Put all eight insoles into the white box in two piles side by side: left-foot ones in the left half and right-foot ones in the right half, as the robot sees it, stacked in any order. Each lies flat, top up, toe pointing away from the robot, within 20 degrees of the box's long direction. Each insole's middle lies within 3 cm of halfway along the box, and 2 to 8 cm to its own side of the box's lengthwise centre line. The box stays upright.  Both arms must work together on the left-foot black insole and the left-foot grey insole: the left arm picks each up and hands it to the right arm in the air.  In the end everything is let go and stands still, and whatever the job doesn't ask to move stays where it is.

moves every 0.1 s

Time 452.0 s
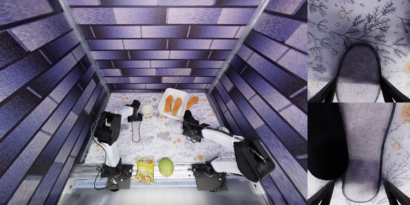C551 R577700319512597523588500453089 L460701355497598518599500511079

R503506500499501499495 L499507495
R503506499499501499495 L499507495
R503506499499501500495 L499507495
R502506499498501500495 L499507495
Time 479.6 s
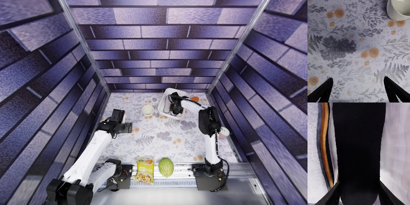C551 R555694378511594531594501466063 L447668322499591541600501501093

R499490505504501499500
R500490505504501499500
R500491505504501499500
R500491504503501500500
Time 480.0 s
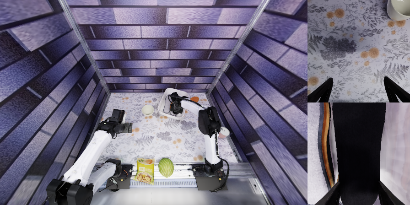C551 R555693378512594533594500465063 L447668322499591541600501501093

R500492504
R499492503
R499492503
R499492502
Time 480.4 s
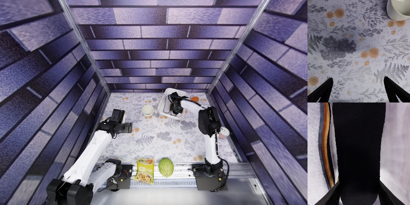C551 R555693378512593533594500465063 L447668322499591541600501501093

R499493502
R499494501
R500494501
R500495501
R500496500
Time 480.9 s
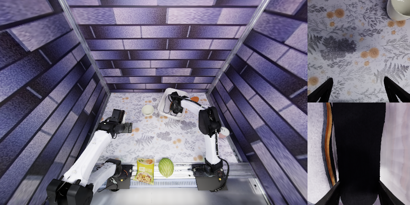C551 R555692379512593534594501465063 L447668322499591541600501501093

R500498500
hold
hold
hold
